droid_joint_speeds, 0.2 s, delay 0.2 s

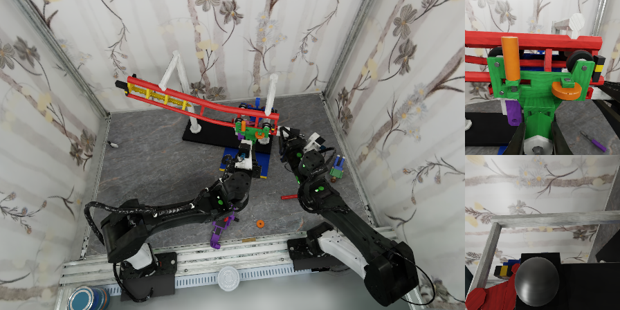R joints 21 50 29 23 9 92, 331 -207 292, 98 20 1, 0 3 -100, 19. L joints -70 96 62 32 -51 -4, 283 -86 293, 94 -33 -2, -33 -94 2, 25. Camera -129 -4 961, 50 -3 -86, -10 -99 -2

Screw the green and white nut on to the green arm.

[0.00, 0.00, 0.00, 0.00, 0.00, 0.00, 0.96, -0.01, 0.02, 0.00, 0.04, -0.02, 1.68, 0.90]
